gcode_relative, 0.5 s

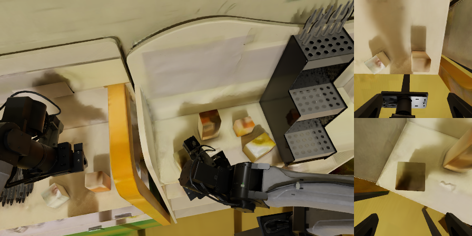R 179 -51 118, 53 23 -82, 41 -91 1, 92. L 212 288 208, 12 -3 -99, 6 -100 4, 91. Camera -7 1 777, 48 -2 -88, -14 -99 -5

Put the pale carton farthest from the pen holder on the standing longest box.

T1 G91 G1 X0.9 Y-0.6 Z-11.7 A-1.5 B0.4 C0.2 S92.0
T2 G91 G1 X5.9 Y-4.4 Z-53.7 A-0.2 B3.7 C-0.3 S87.3
